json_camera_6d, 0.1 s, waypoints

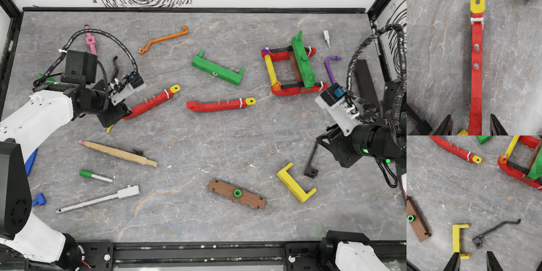R 257 1 691, -34 -8 94, 79 -56 24, 27. L -206 -76 871, 37 0 93, 54 82 -21, 37. Camera 853, 2 -36 -93
{"right": {"position": [0.257, 0.001, 0.691], "rotation": [-0.505, -0.826, -0.250, 0.794, -0.558, 0.241], "gripper": 0.027}, "left": {"position": [-0.206, -0.076, 0.871], "rotation": [0.761, -0.576, -0.298, 0.535, 0.817, -0.214], "gripper": 0.037}}

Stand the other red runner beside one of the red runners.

{"right": {"position": [0.268, 0.004, 0.689], "rotation": [-0.441, -0.868, -0.227, 0.850, -0.486, 0.206], "gripper": 0.027}, "left": {"position": [-0.202, -0.075, 0.875], "rotation": [0.764, -0.570, -0.303, 0.526, 0.822, -0.219], "gripper": 0.037}}
